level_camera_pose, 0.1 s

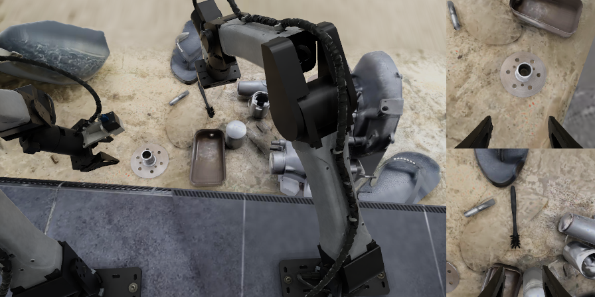R -3 638 483, -9 96 26, 96 1 29, 42. L -256 662 292, 54 82 19, 36 -2 -93, 62. Camera 775, 3 91 41, 100 -3 0
R499659371491596526596501529042 L436665323554582519536498407062

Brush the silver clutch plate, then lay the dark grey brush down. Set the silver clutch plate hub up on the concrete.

R495666374492597524595501531039 L440670325561578515525499403061
